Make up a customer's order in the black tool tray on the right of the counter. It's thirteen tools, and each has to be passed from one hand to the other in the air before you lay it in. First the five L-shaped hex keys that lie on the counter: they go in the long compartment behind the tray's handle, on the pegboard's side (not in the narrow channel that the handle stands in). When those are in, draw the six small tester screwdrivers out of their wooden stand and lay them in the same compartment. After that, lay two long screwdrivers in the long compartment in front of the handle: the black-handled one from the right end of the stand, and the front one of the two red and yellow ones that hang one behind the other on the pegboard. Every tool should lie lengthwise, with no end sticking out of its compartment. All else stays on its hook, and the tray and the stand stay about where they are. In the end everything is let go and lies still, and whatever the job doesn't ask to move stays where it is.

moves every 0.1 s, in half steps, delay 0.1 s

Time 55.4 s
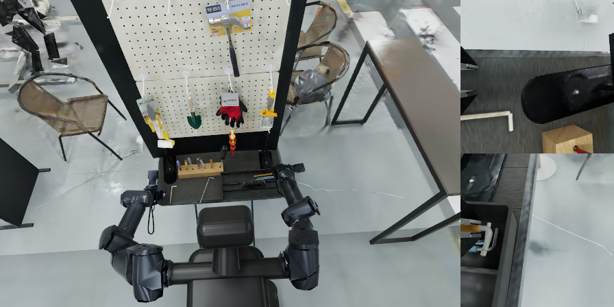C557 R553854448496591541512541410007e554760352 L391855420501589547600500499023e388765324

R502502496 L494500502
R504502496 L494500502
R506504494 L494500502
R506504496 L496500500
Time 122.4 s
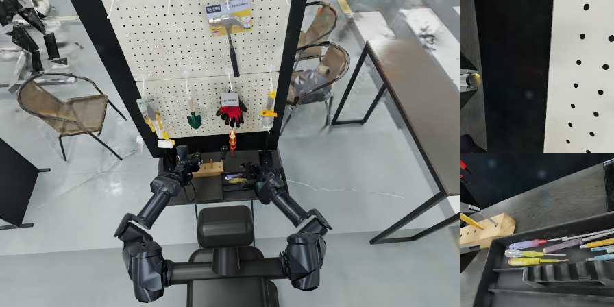C557 R500821435448571548485547413036e566773333 L448810452530545584594472481012e398768330

R441470474506498528500 L527492460504498462490
R443468476506498528500 L522488461504496462490
R449472479505500524500 L525490459504498462490
R455474481505500522500 L527490460506498460490
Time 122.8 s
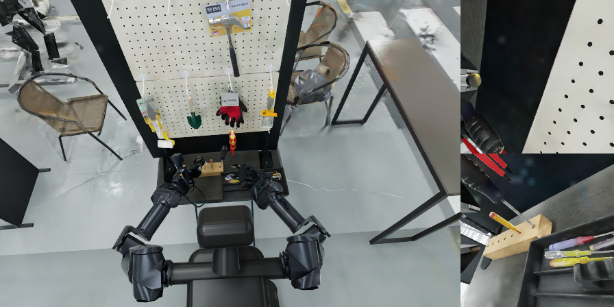C557 R489814431435557550476548415036e564776328 L454806444540531586583448480012e398773320

R467482484503500516500e479516479 L525490459504498460490
R481492489501500510500e481514483 L527492460504498462490
R488496493500500506500 L526486462504496464490e529530452
R496500498 L528488462504498468490e529526454
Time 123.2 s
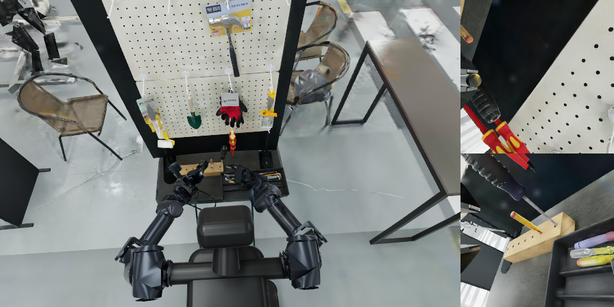C557 R484812429430550551473547416036e561779325 L458803438545517587568430479012e400778312

L518492475503498480490
L513494483501498490490
L515486485
L517486485
